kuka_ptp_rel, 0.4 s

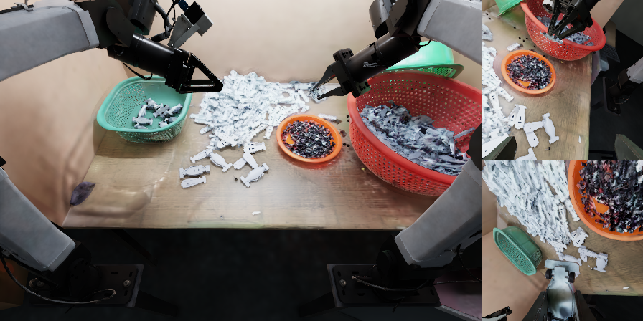R joints 2 99 92 -64 -33 58, 379 -203 209, 26 56 -79, -68 -47 -56, 24. L joints -19 99 90 -48 59 24, 330 42 267, -2 -90 -43, -88 -19 43, 86. Camera -84 -11 549, 60 0 -80, 0 -100 0

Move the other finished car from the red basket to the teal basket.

R: PTP_REL {A1 8.87, A2 2.15, A3 -4.87, A4 7.21, A5 -15.55, A6 -4.46}
R: GRIP(18.8)
L: PTP_REL {A1 -3.06, A2 3.06, A3 -2.81, A4 7.69, A5 -1.22, A6 -5.47}
L: GRIP(86.5)
